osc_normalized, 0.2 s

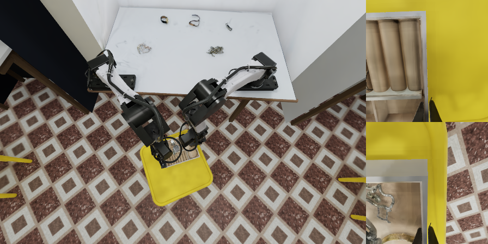R -182 -79 -343, -8 -3 -100, 28 -96 1, 5. L -235 125 -345, -13 -4 -99, -28 96 0, 5. Camera -414 7 539, 39 -1 -92, 0 -100 1

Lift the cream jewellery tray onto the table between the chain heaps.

[-0.036, -0.044, 0.264, -0.005, -0.009, 0.070, 1.00, -0.095, -0.068, 0.263, 0.004, -0.006, 0.075, 1.00]
